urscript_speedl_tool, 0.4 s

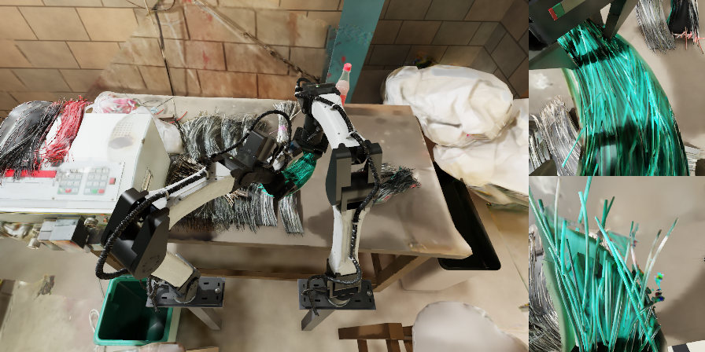R 142 725 563, 0 100 -1, 95 -1 -33, 38. L 66 705 476, 60 71 37, 51 2 -86, 93. Camera 877, 1 83 56, 100 -1 0

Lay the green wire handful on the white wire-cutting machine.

speedl(in_tool([0.000, 0.000, 0.000, 0.00, 0.00, 0.00]), a=5) # right
rq_move(180) # right
speedl(in_tool([-0.001, 0.001, 0.024, 0.00, 0.00, 0.00]), a=5) # left
rq_move(0) # left
